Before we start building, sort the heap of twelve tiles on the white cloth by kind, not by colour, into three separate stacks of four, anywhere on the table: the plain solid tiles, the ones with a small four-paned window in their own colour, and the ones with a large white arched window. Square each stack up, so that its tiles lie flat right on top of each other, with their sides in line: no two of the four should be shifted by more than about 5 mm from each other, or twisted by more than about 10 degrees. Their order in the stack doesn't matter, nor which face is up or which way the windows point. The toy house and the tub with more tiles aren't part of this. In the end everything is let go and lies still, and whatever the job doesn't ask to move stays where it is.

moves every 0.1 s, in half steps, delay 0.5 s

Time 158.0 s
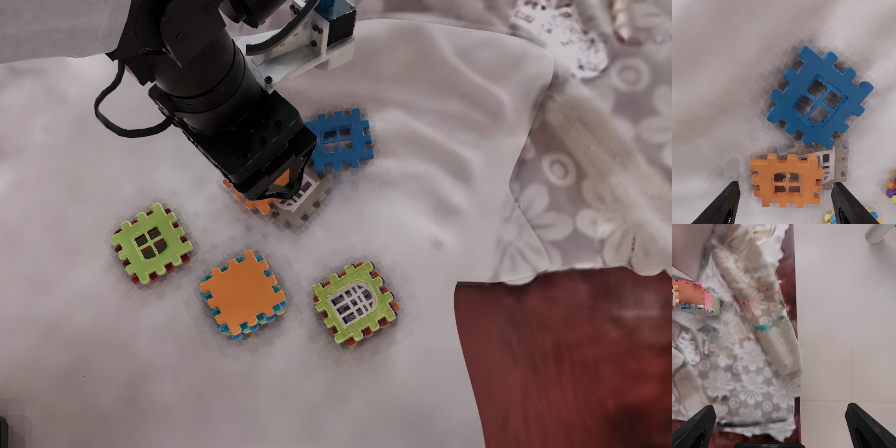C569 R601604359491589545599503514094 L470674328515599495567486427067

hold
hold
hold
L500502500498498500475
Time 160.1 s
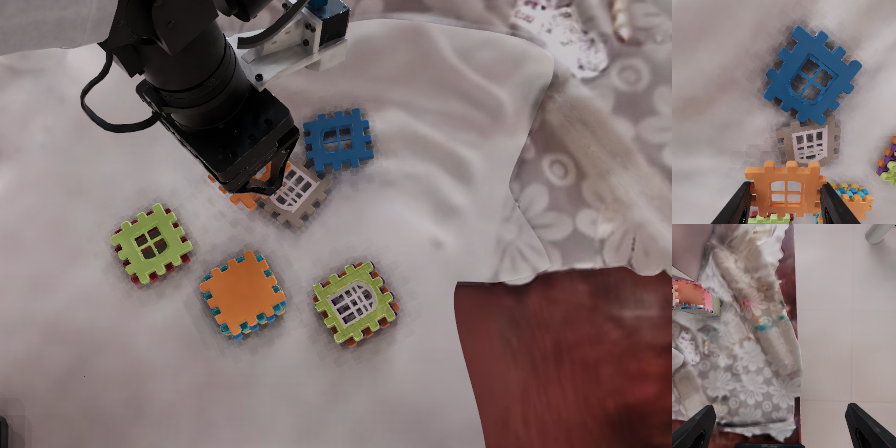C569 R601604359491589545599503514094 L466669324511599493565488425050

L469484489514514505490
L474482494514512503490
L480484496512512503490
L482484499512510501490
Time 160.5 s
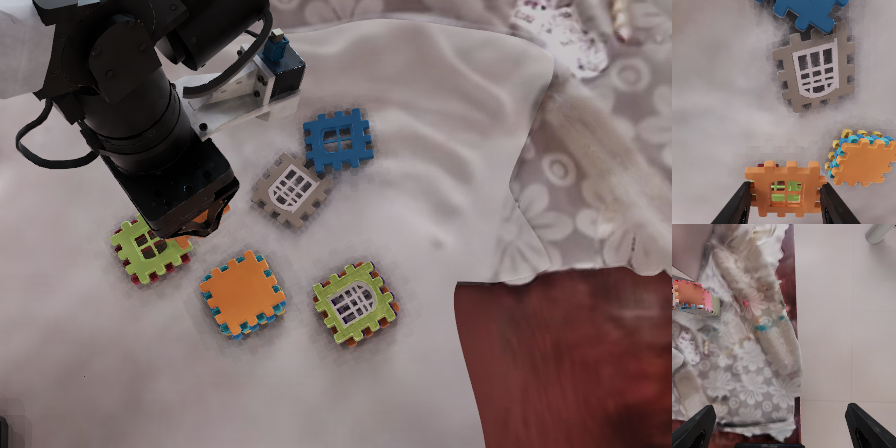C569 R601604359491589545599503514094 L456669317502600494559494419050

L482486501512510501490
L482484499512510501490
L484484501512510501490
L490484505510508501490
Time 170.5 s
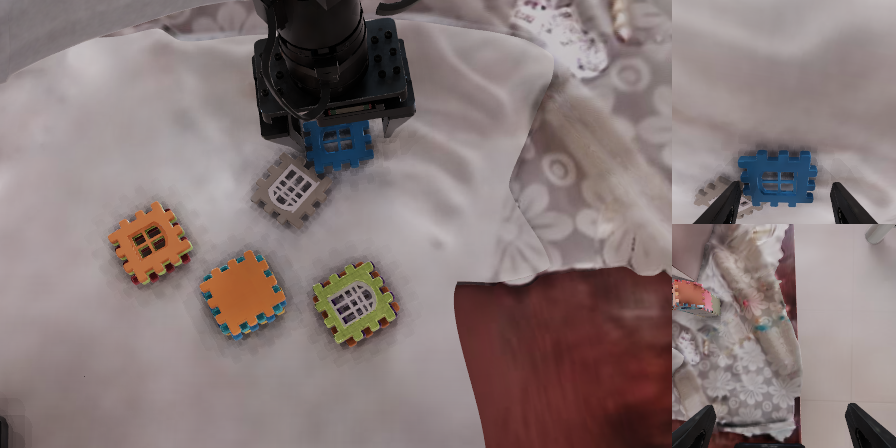C569 R601604359491589545599503514094 L485675333504599490599498514066

L494506504
L498502504
hold
hold
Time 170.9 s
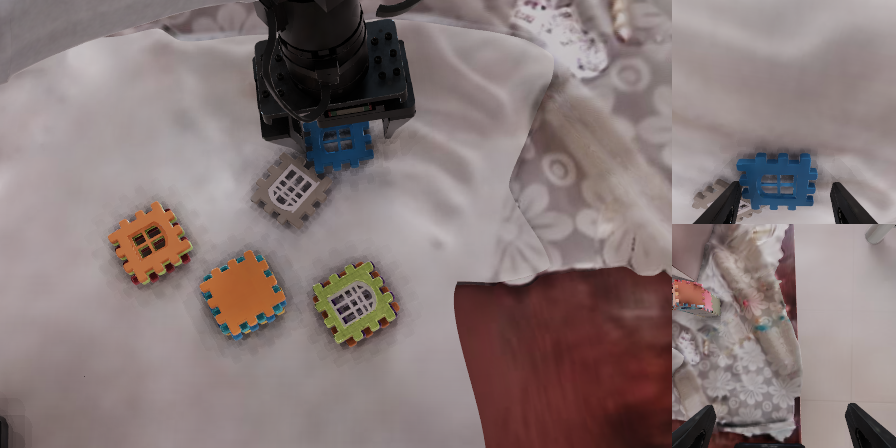C569 R601604359491589545599503514094 L485676333504599490599498514066

hold
hold
hold
hold
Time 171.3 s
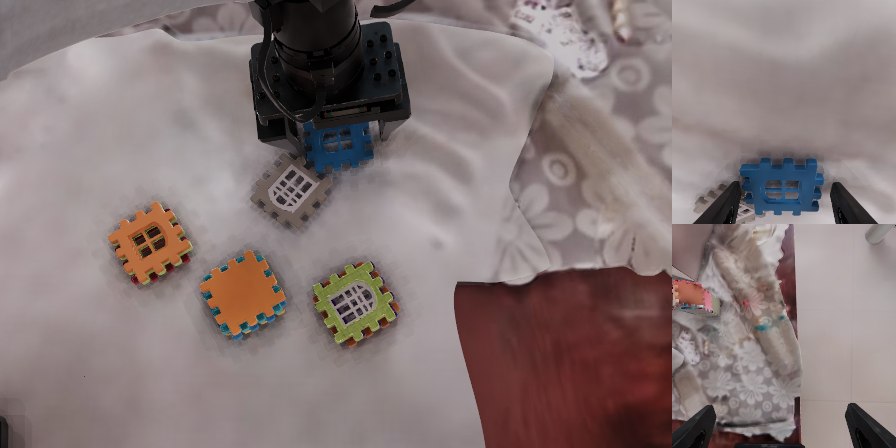C569 R601604359491589545599503514094 L484677333504599489599497514066

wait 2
L498502502500500500476
L498502500500500500476
L496502498498500502488
L494502498498500502492
L494502498498500502492
L494502498498500502492
L494492498
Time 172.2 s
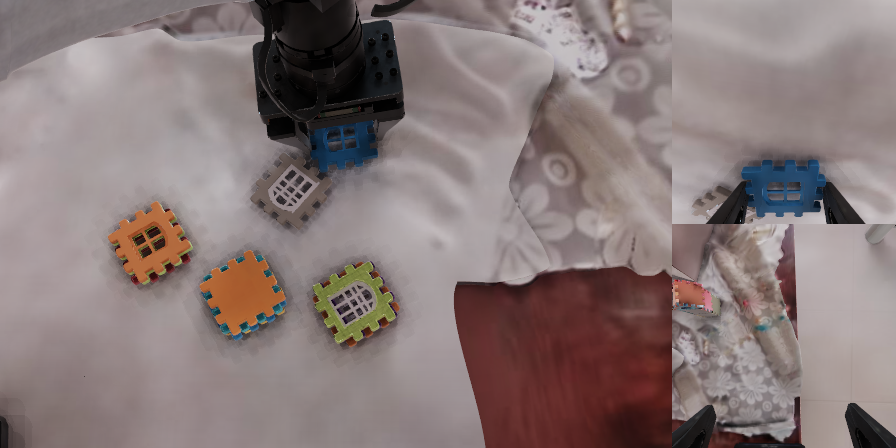C569 R601604359491589545599503514094 L485677334505599490599496514050

L492482499
L494458500
L498436500
L494430496504516498490
L491434491506532494490
L474444480508546495490
L464444473511552491490
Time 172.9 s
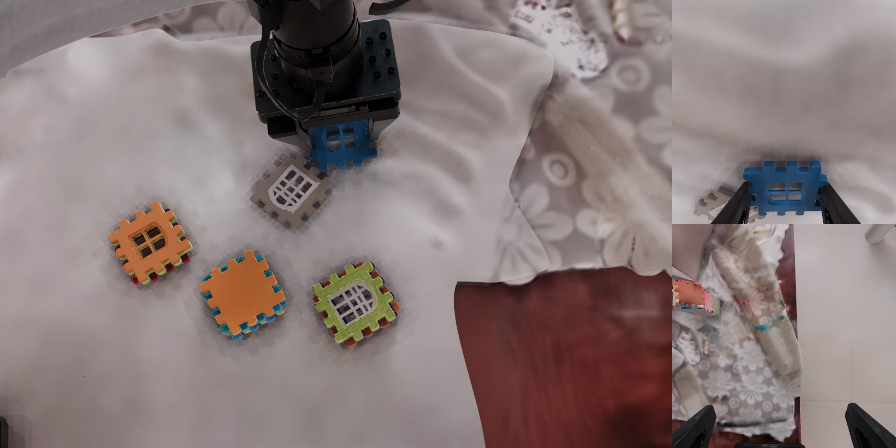C569 R601604359491589545599503514094 L483677333504599488599498514050

L460448473511554489490
L468452479513556487490
L473460486515556485490
L473464488515556483490
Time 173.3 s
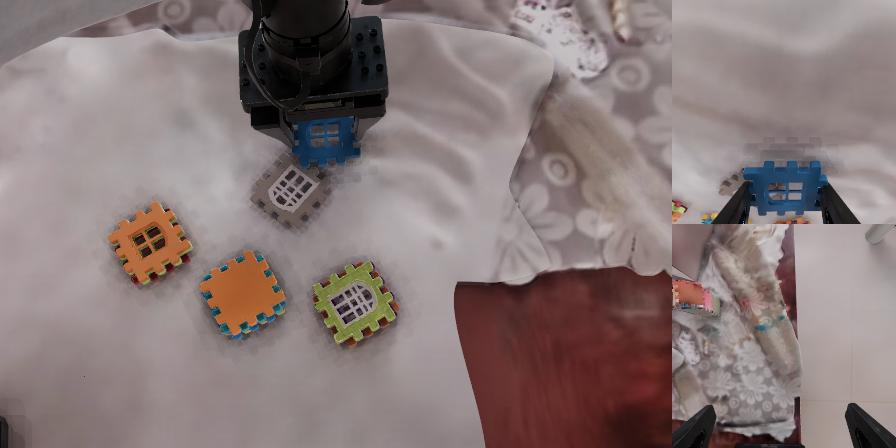C569 R601604359491589545599503514094 L480673332499599486600502504050

L473466486515558483490
L475466488515558483490
L477468490515558483490
L477470490515558483490
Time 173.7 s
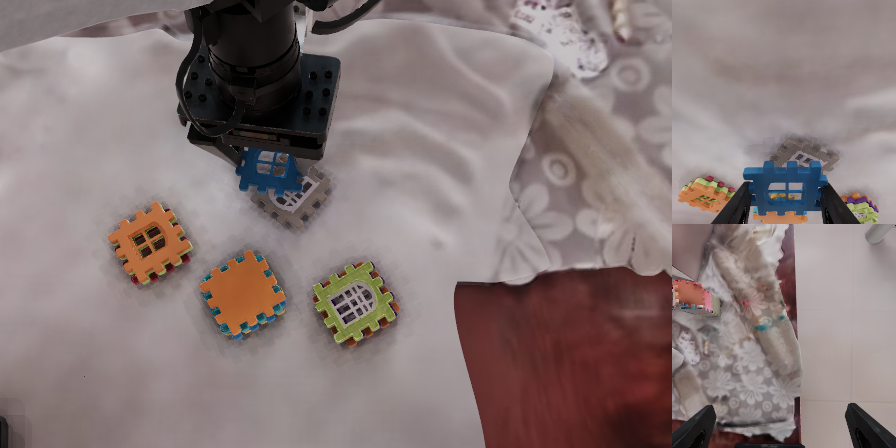C569 R601604359491589545599503514094 L470671325494599486597502478050

L475472490515556483490
L475472490515556483490
L492472499515542483490
L498474502513538483490
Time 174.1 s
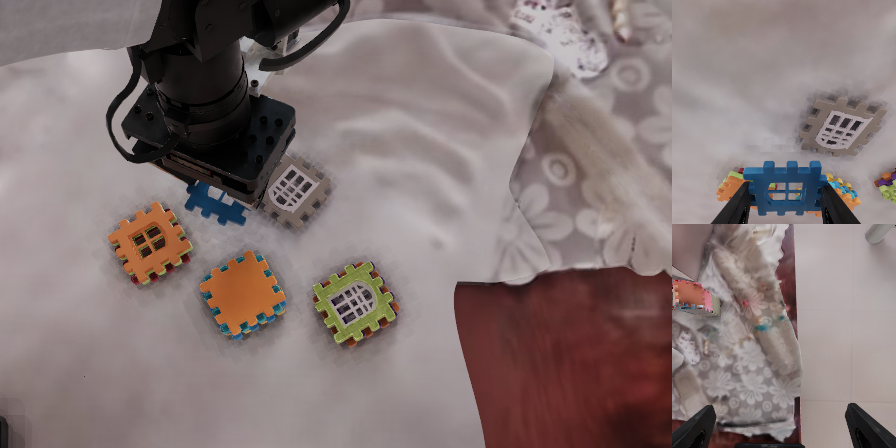C569 R601604359491589545599503514094 L461670320492599488588501452050

L500476504513534483490
L496478500513534485490
L502476502511526487490
L507474507511522485490
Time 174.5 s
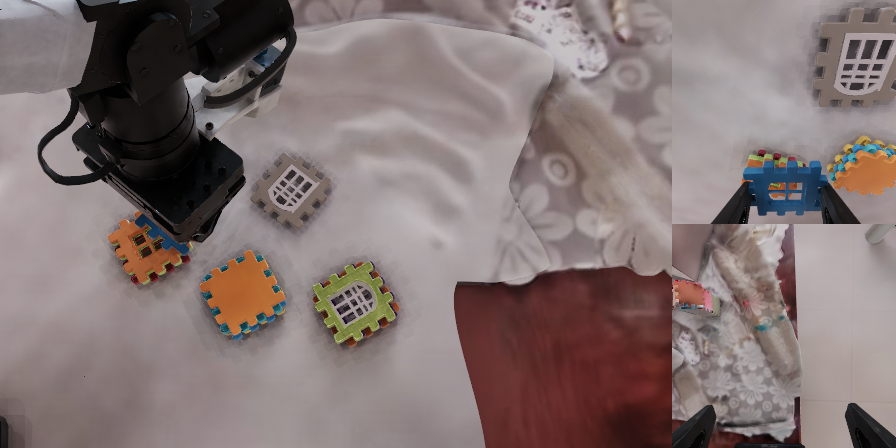C569 R601604359491589545599503514094 L453670315491599491573500432050

L509476507511518485490
L506476504511516487490
L506476504511514487490
L508476505511514487490
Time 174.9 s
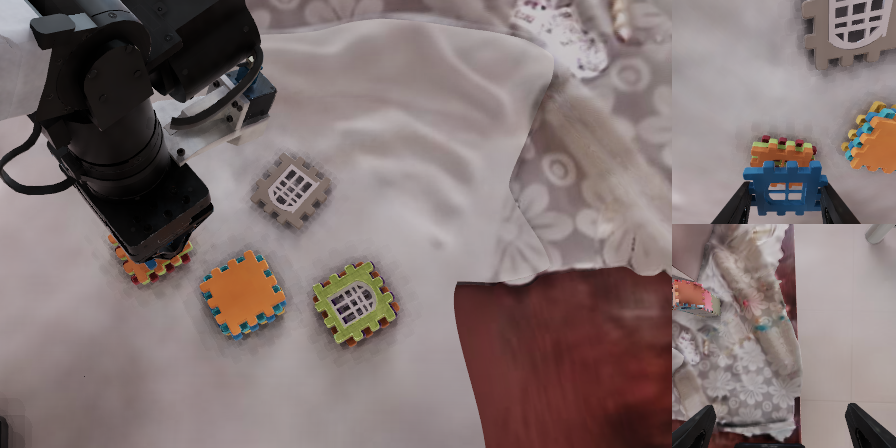C569 R601604359491589545599503514094 L449670313492599494562500422050

L510478505511512487490
L513478507509508487490
L519478512509504485490
L521478512509502485490
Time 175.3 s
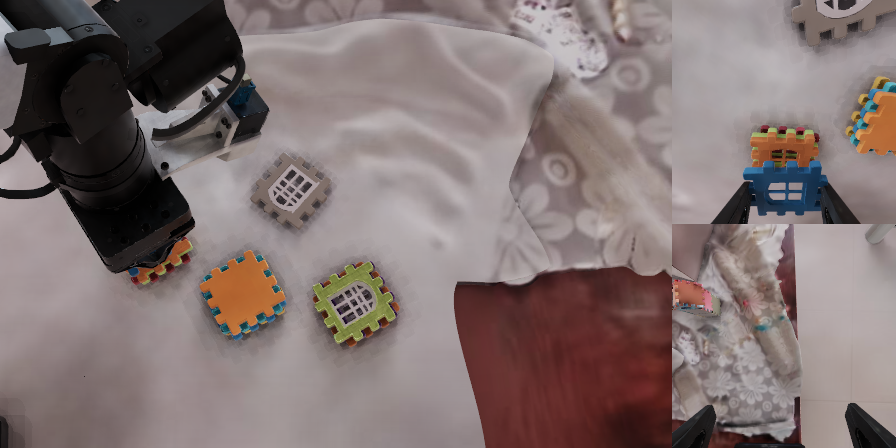C569 R601604359491589545599503514094 L447670312492600495556500417050

L521478512509502487490
L523476512509502487490
L523476512509502487490
L521480510509502487490
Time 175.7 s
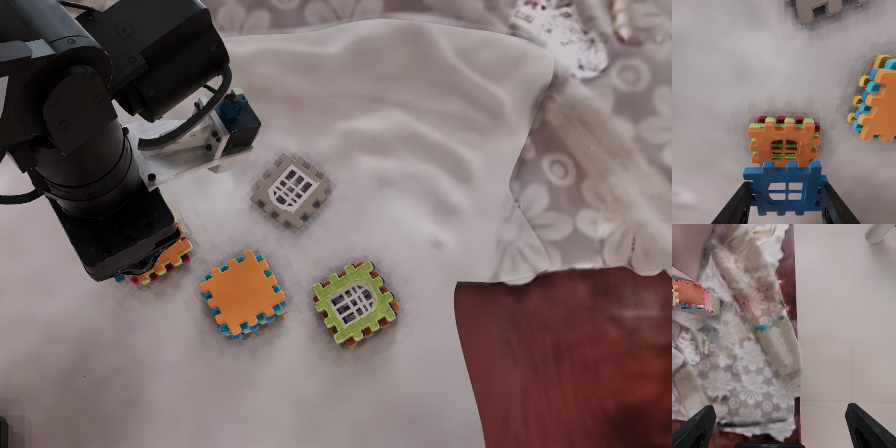C569 R601604359491589545599503514094 L446670311492600495552500415050

L517486507505502490490
L514492505502500494490
L508498503
L508498503
